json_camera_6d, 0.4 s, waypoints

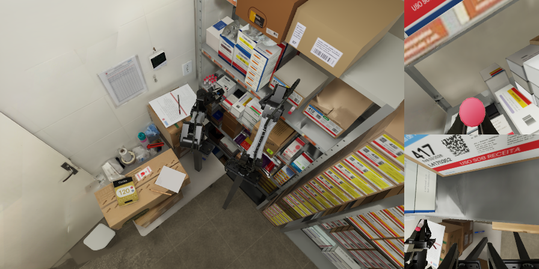R 329 -150 1192, 15 -21 97, 64 77 7, 35. L 136 -270 1411, 82 -53 22, 51 85 12, 14. Camera 1407, 0 -44 -90
{"right": {"position": [0.329, -0.150, 1.192], "rotation": [0.755, -0.606, -0.251, 0.637, 0.768, 0.066], "gripper": 0.035}, "left": {"position": [0.136, -0.270, 1.411], "rotation": [0.252, -0.011, -0.968, 0.511, 0.851, 0.124], "gripper": 0.014}}

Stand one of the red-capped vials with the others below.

{"right": {"position": [0.420, -0.107, 1.171], "rotation": [0.455, -0.801, -0.390, 0.766, 0.575, -0.287], "gripper": 0.036}, "left": {"position": [0.070, -0.313, 1.554], "rotation": [0.363, -0.464, -0.808, 0.705, 0.704, -0.088], "gripper": 0.009}}
